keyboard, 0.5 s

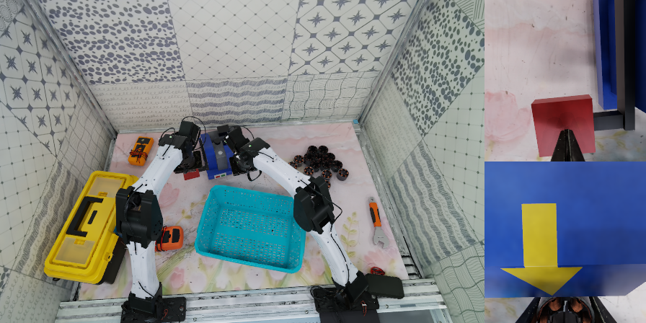R -10 907 577, -11 93 36, 97 1 26, 43. L -209 882 562, -6 96 29, 98 1 18, 2. Camera 995, -1 83 56, 100 1 0

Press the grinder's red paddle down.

R> d1 s1 x11 L> f45 x1
